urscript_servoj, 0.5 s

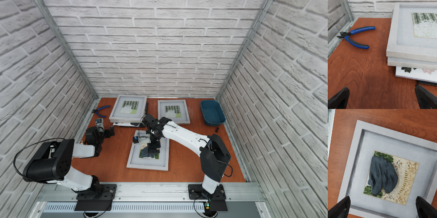R joints 49 104 83 -56 -16 -50, 221 22 123, -7 36 -93, 98 19 0, 94. L joints 8 94 21 47 -1 2, 379 357 64, 88 14 -45, 14 -99 -3, 93. Camera -45 -57 802, 63 -1 -78, 0 -100 1
servoj([0.8544, 1.8114, 1.4555, -0.9751, -0.2846, -0.8720]) # right
rq_move(0) # right
servoj([0.1428, 1.6405, 0.3596, 0.8203, -0.0154, 0.0306]) # left
rq_move(2) # left

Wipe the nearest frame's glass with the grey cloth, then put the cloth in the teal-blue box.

servoj([0.8694, 1.8728, 1.3398, -0.7849, -0.2705, -0.8410]) # right
